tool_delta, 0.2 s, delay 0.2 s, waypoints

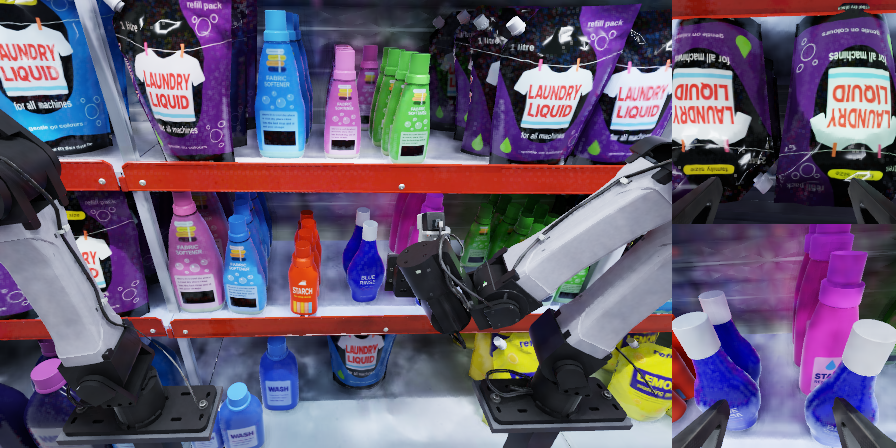R 148 378 538, -7 19 98, 100 5 6, 79. L -562 294 418, -1 56 83, -100 0 -1, 92. Camera 519, 1 49 87, 100 -1 0

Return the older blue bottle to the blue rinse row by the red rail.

R494550489488507494499 L500500500
